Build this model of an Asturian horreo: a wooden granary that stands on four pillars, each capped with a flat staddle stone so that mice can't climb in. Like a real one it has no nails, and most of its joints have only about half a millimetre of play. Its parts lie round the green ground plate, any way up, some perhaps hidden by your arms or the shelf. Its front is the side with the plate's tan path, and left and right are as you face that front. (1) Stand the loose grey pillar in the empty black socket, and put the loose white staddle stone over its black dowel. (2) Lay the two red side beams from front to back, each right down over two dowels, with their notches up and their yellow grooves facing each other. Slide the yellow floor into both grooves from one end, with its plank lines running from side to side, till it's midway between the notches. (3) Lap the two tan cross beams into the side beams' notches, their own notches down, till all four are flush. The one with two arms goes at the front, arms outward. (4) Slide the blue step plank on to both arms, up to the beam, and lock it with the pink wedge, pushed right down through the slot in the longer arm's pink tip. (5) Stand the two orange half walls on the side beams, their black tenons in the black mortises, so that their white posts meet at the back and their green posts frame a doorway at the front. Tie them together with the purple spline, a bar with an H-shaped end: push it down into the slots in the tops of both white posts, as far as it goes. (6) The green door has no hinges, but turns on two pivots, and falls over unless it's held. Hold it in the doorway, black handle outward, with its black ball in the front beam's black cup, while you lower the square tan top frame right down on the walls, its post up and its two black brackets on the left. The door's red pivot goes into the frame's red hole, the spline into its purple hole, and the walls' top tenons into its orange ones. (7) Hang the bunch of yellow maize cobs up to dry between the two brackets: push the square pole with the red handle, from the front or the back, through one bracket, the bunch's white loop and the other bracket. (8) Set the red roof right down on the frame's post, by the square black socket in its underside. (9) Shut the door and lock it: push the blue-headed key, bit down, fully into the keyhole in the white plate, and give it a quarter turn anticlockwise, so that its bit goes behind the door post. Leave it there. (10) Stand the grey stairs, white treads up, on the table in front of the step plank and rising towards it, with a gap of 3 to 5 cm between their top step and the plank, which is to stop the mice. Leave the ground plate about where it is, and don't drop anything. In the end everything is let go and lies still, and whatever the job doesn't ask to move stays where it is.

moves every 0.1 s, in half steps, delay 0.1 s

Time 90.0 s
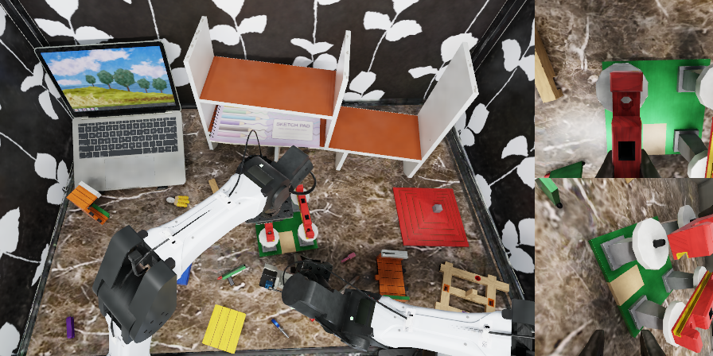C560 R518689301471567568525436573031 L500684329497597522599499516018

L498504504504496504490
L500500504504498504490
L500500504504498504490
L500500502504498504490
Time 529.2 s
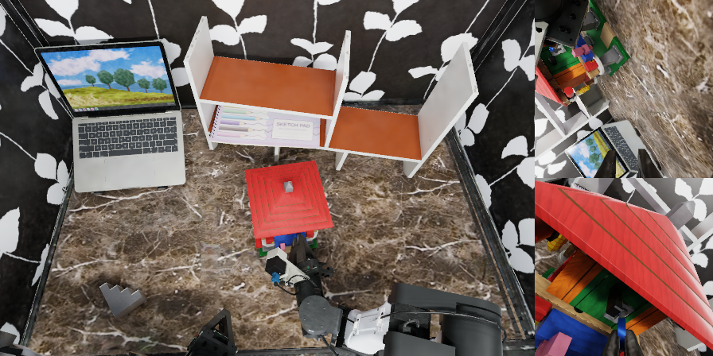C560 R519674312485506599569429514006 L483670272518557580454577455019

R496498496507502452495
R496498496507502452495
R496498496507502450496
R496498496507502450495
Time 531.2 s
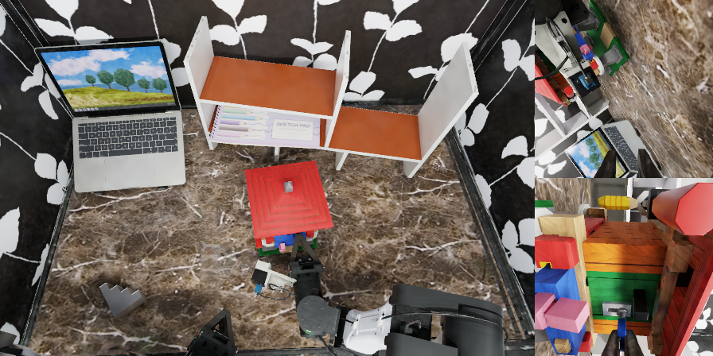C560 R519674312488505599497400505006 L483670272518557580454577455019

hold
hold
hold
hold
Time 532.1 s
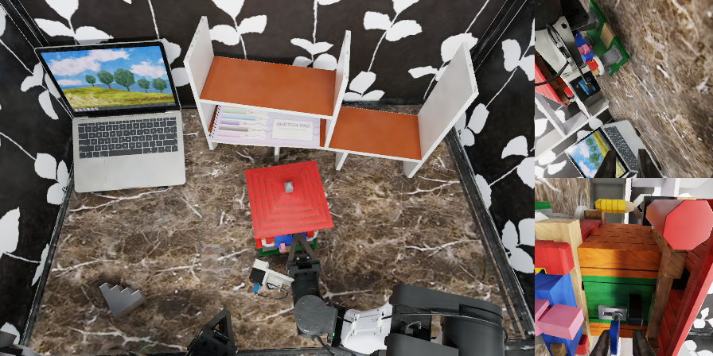C560 R518673312489505599498400505019 L483670272518557580454577455019

R506506498
R506506498
R504506498
R504506498
R504504498
R502504498
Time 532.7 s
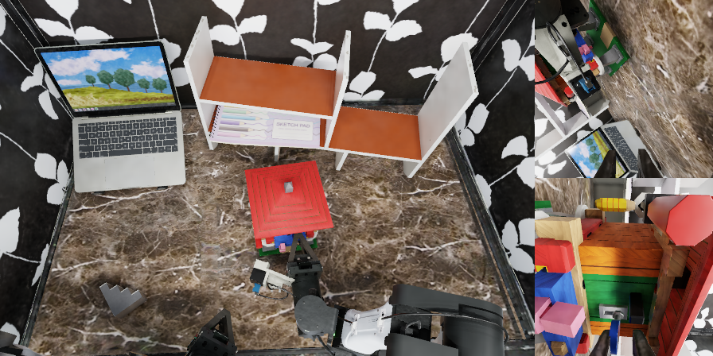C560 R519673312489505599498400505019 L483670272518557580454577455019

hold
hold
hold
R500500500500500498513
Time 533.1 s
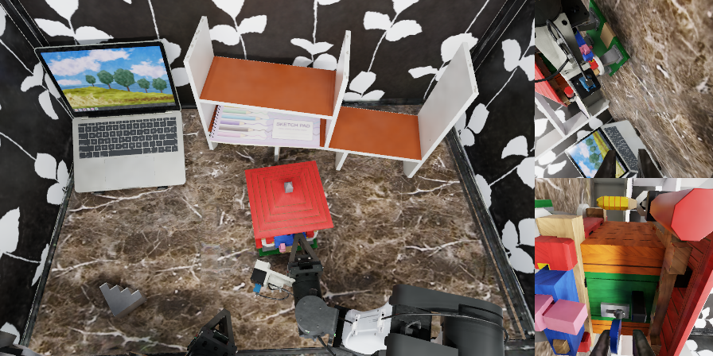C560 R519673312489505599498400505019 L483670272518557580454577455019

R500500500500500498513
R500500500500500498508
hold
hold
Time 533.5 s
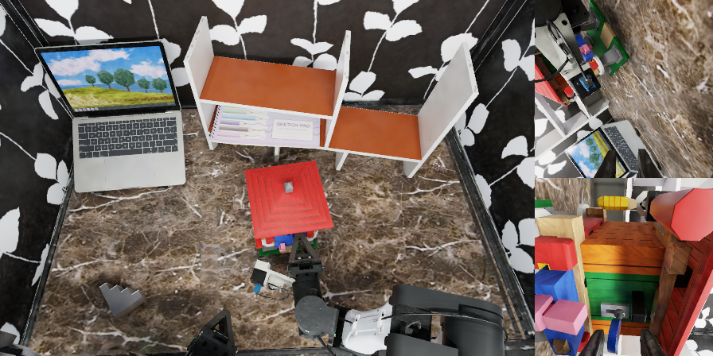C560 R519673312489505599498400505031 L483670272518557580454577455019

hold
R500500492
R501500484
R506500472
R510498470
R513496473
R513492485500506504500
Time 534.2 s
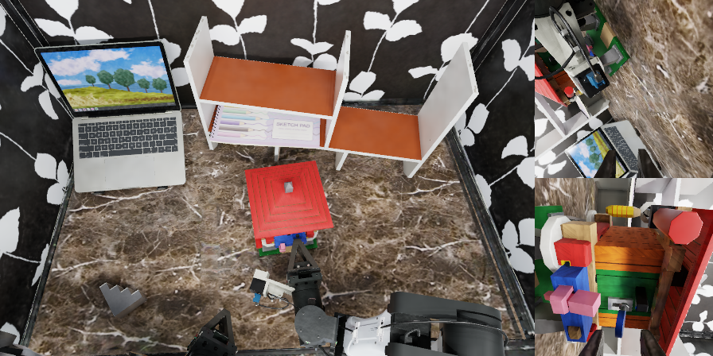C560 R518674307486505599495400505031 L483670272518557580454577455019

R513490487500506504500
R513492487500506502500
R513494485
R513496485
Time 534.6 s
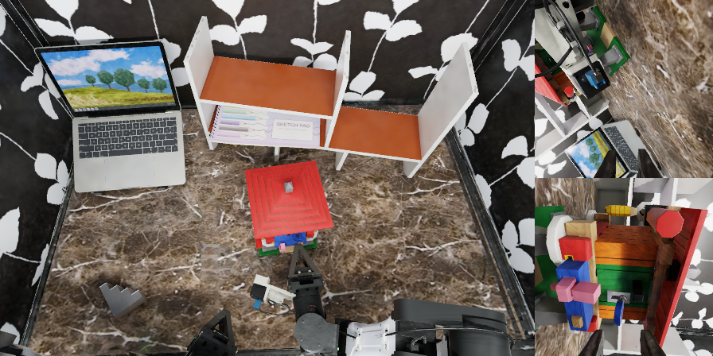C560 R519674304487505599496400505031 L483670272518557580454577455019

R513494485
R511494489
R510494493
R510496499
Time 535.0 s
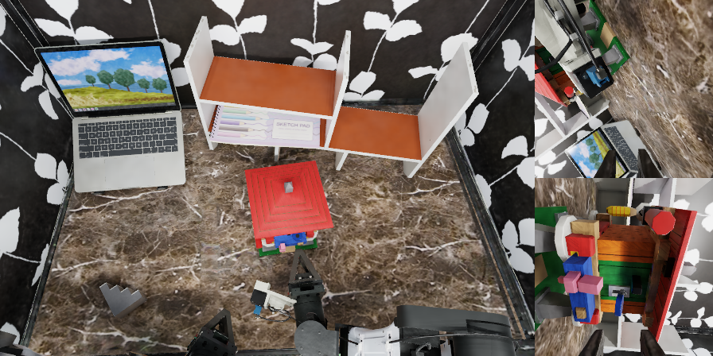C560 R519674302487505599496400505031 L483670272518557580454577455019

R510496501
R510494501
R508494500
R508494500
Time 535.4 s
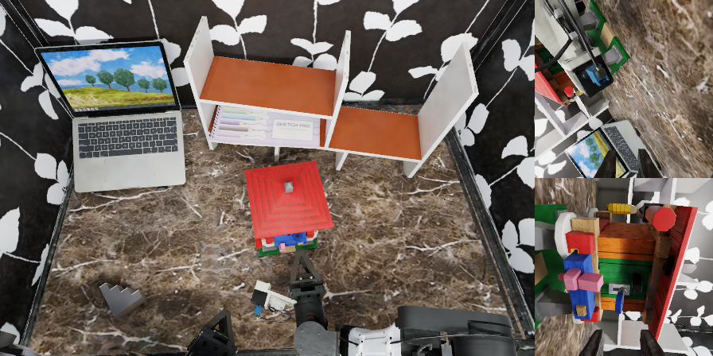C560 R520673302488505599497400505031 L483670272518557580454577455019

R504498500
hold
hold
hold
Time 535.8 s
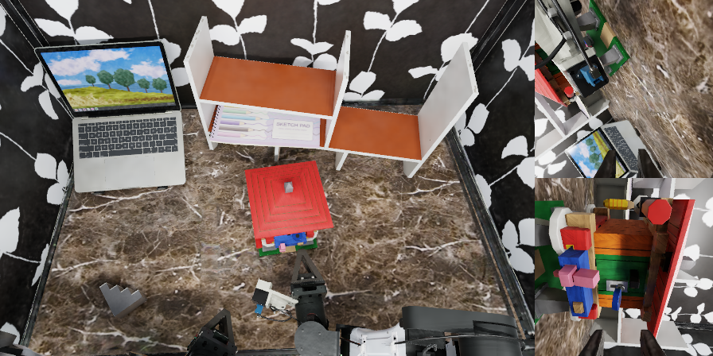C560 R520673302489505599497400505031 L483670272518557580454577455019

hold
R492522498484486501500
R482542495470472504500
R485548489455464510500
R491558485445464511500
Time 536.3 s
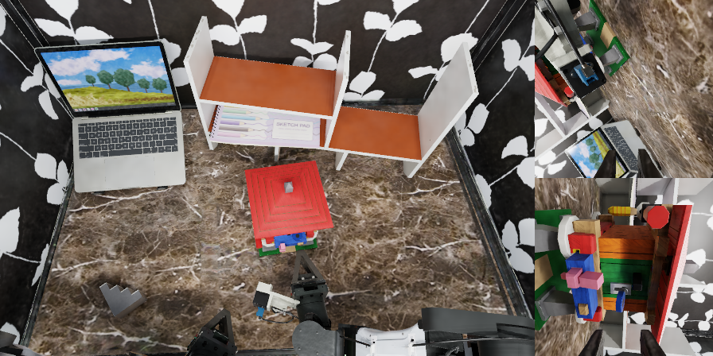C560 R519674301479513597501401513031 L483670272518557580454577455019

R507572478435468511500
R518580469427472510500
R531592450417476508500
R542598436409480507500
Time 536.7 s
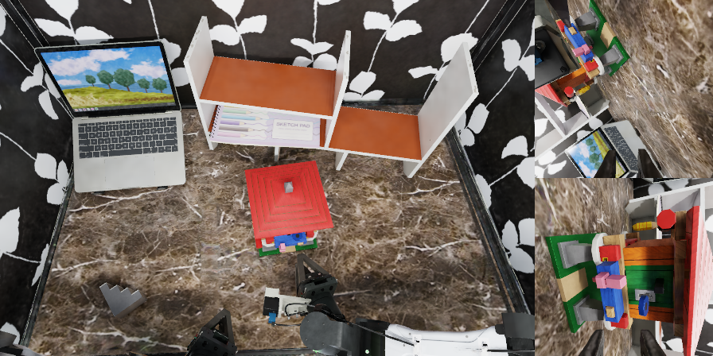C560 R521678298464537586507410542031 L483670272518557580454577455019

R552596423408486505500 L482508507488484497540
R561592417406492505500 L463518516478468493540
R554574423420496504500 L436524529467442488540
R548558434434500502500 L422524536459424482526
